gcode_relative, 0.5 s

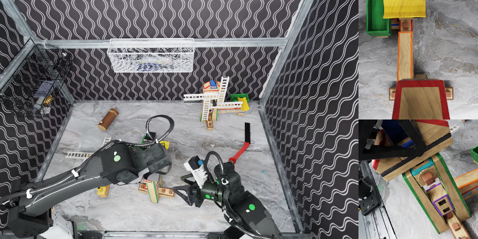R 149 -102 236, 31 87 -38, 79 -46 -40, 57. L 205 3 257, 49 -9 -87, -19 -98 0, 31. Camera -101 -108 914, 62 1 -79, 1 -100 -1

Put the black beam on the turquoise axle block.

T1 G91 G1 X0.0 Y0.0 Z0.0 A0.0 B0.0 C0.0 S57.9
T2 G91 G1 X0.4 Y0.0 Z-3.9 A0.0 B0.0 C0.0 S0.2
